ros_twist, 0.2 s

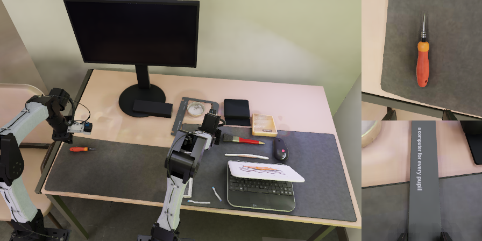R 507 -383 17, 67 -12 -73, -16 -99 2, 30. L 371 198 118, 15 -4 -99, -98 -12 -14, 41. Camera -288 -311 1076, 63 5 -77, 7 -100 0

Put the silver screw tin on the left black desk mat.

right_twist: {linear: {x: -0.009, y: -0.008, z: 0.040}, angular: {x: -0.03, y: -0.04, z: -0.01}}
right_gripper: {position: 0.042}
left_twist: {linear: {x: 0.000, y: 0.000, z: 0.000}, angular: {x: 0.00, y: 0.00, z: 0.00}}
left_gripper: {position: 0.042}
